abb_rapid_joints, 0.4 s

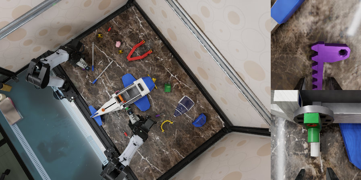R joints 17 90 50 -35 -31 -67, 259 -139 73, 3 56 -83, 100 -7 -1, 29. L joints 28 81 35 -39 1 105, 187 400 16, 7 2 -100, -97 -22 -7, 32. Camera 262 -157 1346, 9 12 -99, 81 -59 0
T_ROB_R: MoveAbsJ [16.6,90.4,49.6,-35.4,-31.1,-67.1], vmax, fine, tool0;
T_ROB_R: g_MoveTo 28.7;
T_ROB_L: MoveAbsJ [28.1,81.3,34.6,-38.8,0.7,105.1], vmax, fine, tool0;
T_ROB_L: g_MoveTo 32.2;

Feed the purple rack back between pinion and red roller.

T_ROB_R: g_MoveTo 29.0;
T_ROB_L: MoveAbsJ [28.1,81.4,34.6,-38.7,1.0,105.1], vmax, fine, tool0;
T_ROB_L: g_MoveTo 0.0;
